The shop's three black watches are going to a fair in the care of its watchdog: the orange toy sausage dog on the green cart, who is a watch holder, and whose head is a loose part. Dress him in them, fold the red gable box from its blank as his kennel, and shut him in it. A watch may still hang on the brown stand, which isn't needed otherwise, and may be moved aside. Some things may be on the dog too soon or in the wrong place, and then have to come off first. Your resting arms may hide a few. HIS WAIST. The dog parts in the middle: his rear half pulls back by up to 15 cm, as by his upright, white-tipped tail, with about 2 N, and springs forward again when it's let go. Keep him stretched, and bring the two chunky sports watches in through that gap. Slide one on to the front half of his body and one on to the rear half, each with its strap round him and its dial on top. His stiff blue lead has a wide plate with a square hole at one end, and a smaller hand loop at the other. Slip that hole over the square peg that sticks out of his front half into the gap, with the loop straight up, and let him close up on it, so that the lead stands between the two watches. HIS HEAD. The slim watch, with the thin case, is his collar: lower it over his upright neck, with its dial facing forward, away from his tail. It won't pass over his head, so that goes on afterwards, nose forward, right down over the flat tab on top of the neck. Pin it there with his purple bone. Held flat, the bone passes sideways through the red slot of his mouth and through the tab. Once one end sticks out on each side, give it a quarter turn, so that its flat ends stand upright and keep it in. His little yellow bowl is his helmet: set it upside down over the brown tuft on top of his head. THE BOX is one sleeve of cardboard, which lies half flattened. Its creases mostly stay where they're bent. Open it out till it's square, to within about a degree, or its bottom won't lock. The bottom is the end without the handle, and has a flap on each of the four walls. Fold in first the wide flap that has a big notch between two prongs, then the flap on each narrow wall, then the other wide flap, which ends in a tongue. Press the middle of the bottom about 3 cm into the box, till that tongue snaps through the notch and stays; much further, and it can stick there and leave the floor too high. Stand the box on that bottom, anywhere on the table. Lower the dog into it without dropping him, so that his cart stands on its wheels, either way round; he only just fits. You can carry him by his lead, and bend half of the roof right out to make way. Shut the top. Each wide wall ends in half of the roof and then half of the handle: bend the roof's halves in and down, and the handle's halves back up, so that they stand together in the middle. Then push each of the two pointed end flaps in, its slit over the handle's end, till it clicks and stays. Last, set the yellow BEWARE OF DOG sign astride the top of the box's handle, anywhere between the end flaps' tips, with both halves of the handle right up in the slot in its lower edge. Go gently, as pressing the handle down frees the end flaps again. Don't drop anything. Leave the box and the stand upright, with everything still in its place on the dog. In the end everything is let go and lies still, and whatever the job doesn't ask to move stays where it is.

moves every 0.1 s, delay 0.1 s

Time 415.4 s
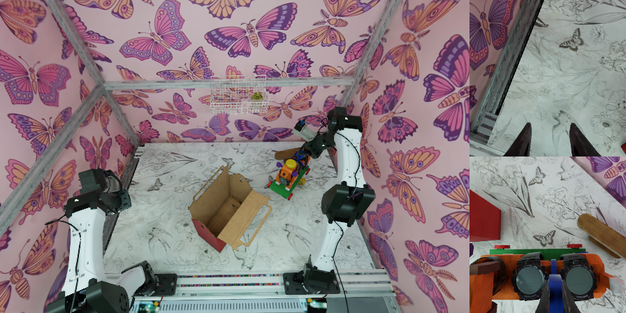C551 R565663384454582533564505577012 L391679338484587546594499534039

R513457470508519506490
R511464478507516505490
R513467480507518504490
R516471482506519504490
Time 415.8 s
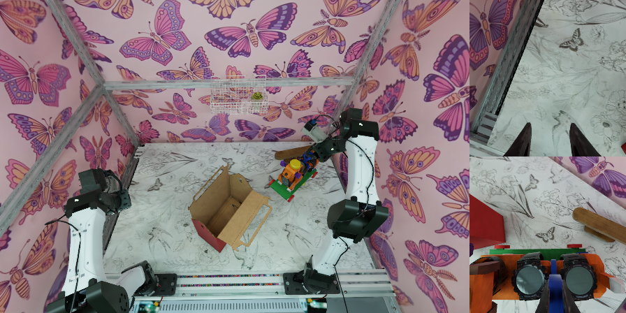C551 R569653374459580544576503565012 L391679338484587546594499534039

R513480487504516503490
R518475482505519502490
R519471479506521501490
R511464470507521502490
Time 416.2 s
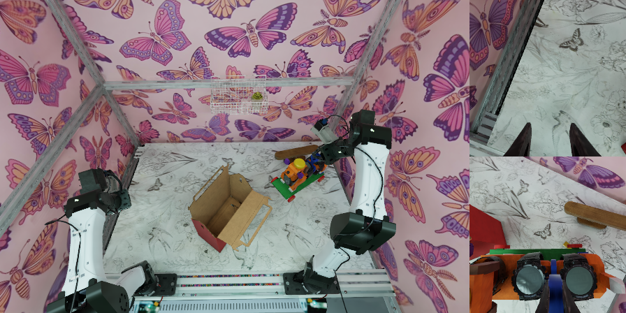C551 R573649367466580550586505551012 L391679338484587546594499534039

R502458464508520502490
R486457463508514502490
R475460464508510503490
R468470472506503503490
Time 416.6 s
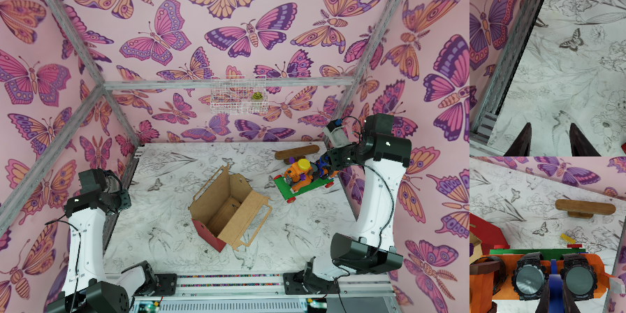C551 R572637354475577558593503536012 L391679338484587546594499534039

R465475480506498503490
R472479489506497502490
R472482494507494500490
R469484496508491499490
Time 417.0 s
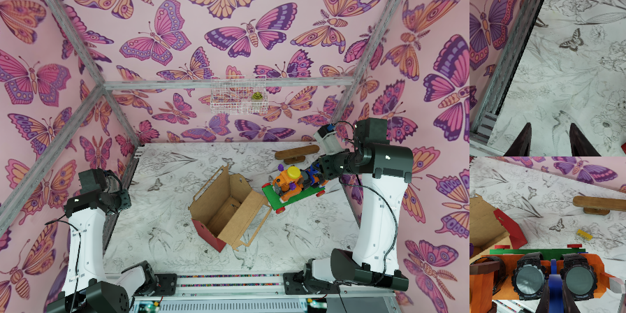C551 R560634344469578554591507542012 L391679338484587546594499534039

R470485498508491499490
R467485497508490500490
R466486497508490500490
R474486501508492500490
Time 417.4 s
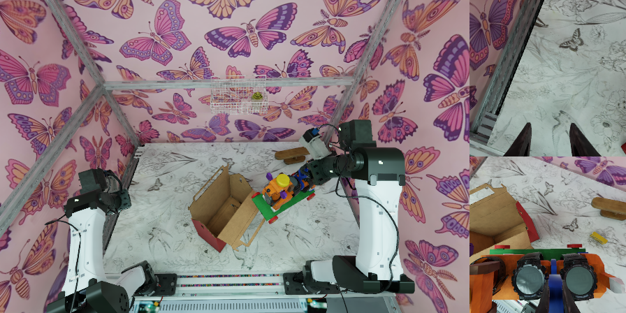C551 R548633339462579548583507555012 L391679338484587546594499534039

R472486502508493501490
R469487502508492501490
R463489501508491500490
R458489500508490501490
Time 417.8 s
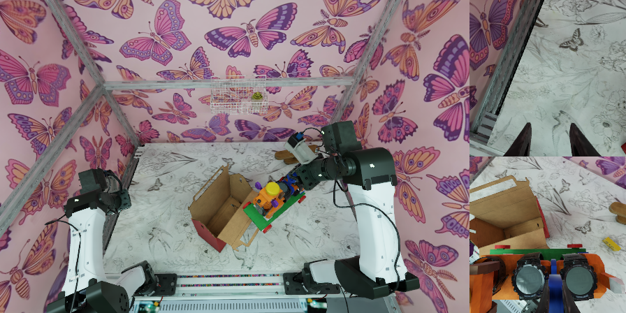C551 R537633335457580542575506566012 L391679338484587546594499534039

R459489502508491502490
R463489507508493502490
R472488514508497503490
R474488518509499503490
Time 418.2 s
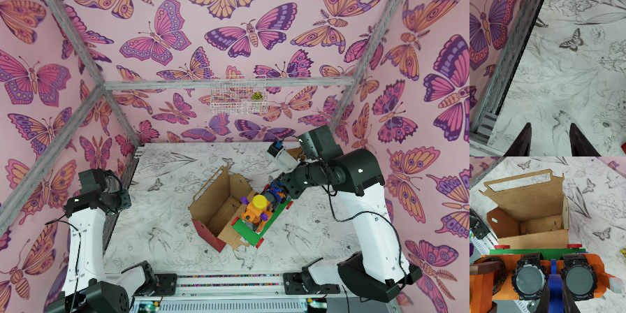C551 R526634328452581533565507576012 L391679338484587546594499534039

R475489519509499503490
R475489518509499503490
R476487519509499504490
R478487520509500505490
